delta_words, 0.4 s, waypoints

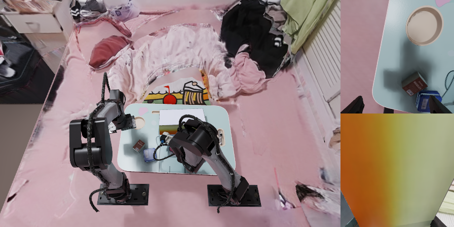R 50 921 434, 5 31 95, -1 -95 31, 68. L -242 869 410, -4 99 9, 97 1 25, 82. Camera 995, -2 87 49, 100 2 0

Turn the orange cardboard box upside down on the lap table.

R right 10 down 27 near 12 tipnear 5 tipright 3 open 26 L right 0 tipaway 0 open 1
